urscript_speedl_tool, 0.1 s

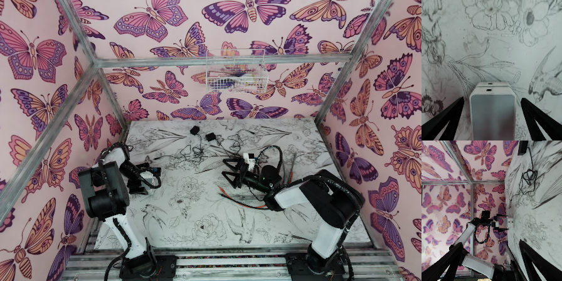R 52 724 442, -88 2 48, 1 100 -2, 92. L -298 838 432, 34 94 2, 3 1 -100, 92. Camera 886, -1 77 63, 100 1 0

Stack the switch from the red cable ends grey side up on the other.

speedl(in_tool([0.000, 0.000, 0.000, 0.00, 0.00, 0.00]), a=5) # right
rq_move(0) # right
speedl(in_tool([0.067, 0.047, -0.137, -0.16, 0.07, -0.04]), a=5) # left
rq_move(0) # left
